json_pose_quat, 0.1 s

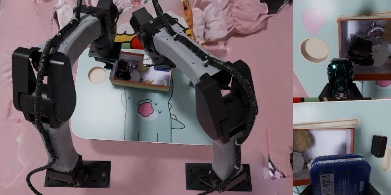R 379 -44 150, 15 -18 -97, -11 -98 16, 64. L 394 149 127, 0 0 -100, -12 -99 0, 28. Camera 57 3 819, 28 1 -96, 2 -100 0
{"right": {"position": [0.379, -0.044, 0.150], "rotation": [0.086, 0.992, -0.048, 0.081], "gripper": 0.064}, "left": {"position": [0.394, 0.149, 0.127], "rotation": [0.000, 0.998, -0.063, -0.002], "gripper": 0.028}}

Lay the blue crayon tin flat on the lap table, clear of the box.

{"right": {"position": [0.303, -0.073, 0.154], "rotation": [0.075, 0.992, -0.054, 0.085], "gripper": 0.058}, "left": {"position": [0.395, 0.140, 0.127], "rotation": [0.000, 0.998, -0.060, -0.002], "gripper": 0.022}}
